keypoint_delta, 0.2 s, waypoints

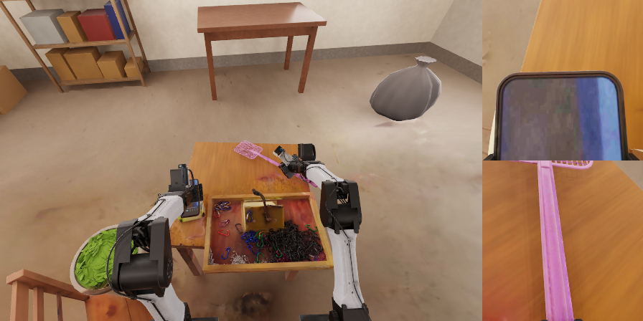R 188 784 687, -42 65 63, 68 -24 70, 17. L -227 735 502, -9 75 65, 99 0 13, 79. Camera 827, -1 73 68, 100 1 0

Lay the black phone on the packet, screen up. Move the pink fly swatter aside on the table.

R499529500514502506490511483 L490523500464491512505490503
